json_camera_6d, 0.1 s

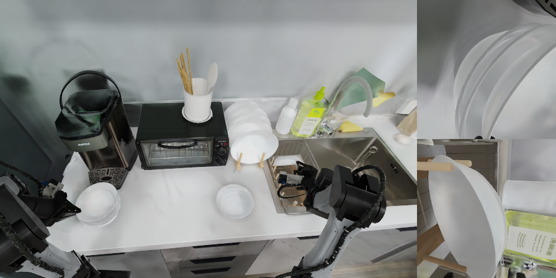R 385 123 947, -9 -47 88, 2 -88 -47, 45. L -446 244 741, 45 37 81, 73 -68 -9, 5. Camera 813, 3 -68 -73
{"right": {"position": [0.385, 0.123, 0.947], "rotation": [-0.996, 0.023, -0.088, 0.021, -0.882, -0.471], "gripper": 0.045}, "left": {"position": [-0.446, 0.244, 0.741], "rotation": [-0.516, -0.637, 0.573, 0.730, -0.677, -0.094], "gripper": 0.005}}

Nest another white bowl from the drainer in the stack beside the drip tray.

{"right": {"position": [0.383, 0.105, 0.960], "rotation": [-0.994, 0.038, -0.098, 0.016, -0.865, -0.502], "gripper": 0.046}, "left": {"position": [-0.446, 0.249, 0.748], "rotation": [-0.516, -0.634, 0.576, 0.727, -0.680, -0.097], "gripper": 0.000}}
